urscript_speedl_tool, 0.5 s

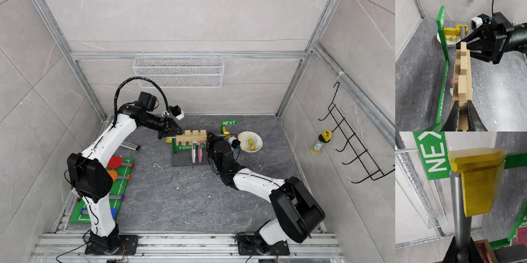R 55 668 532, -24 16 96, -6 98 -18, 12. L -79 622 517, 82 57 7, 11 -3 -99, 10. Camera 890, 0 77 64, 100 0 0

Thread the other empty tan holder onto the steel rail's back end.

speedl(in_tool([0.002, 0.012, 0.002, -0.02, 0.05, -0.15]), a=5) # right
rq_move(255) # right
speedl(in_tool([-0.024, 0.001, 0.019, 0.02, 0.09, 0.00]), a=5) # left
rq_move(255) # left
